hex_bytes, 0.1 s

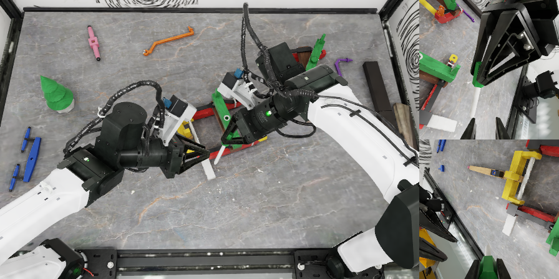R 52 677 264, -66 73 -16, 60 64 49, 17. L -5 668 229, 89 42 16, 41 -61 -68, 19. Camera 853, 2 93 36, 100 -2 0

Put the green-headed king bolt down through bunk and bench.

88A8867FB6D484A715FB87E279180C84180E68FCD7
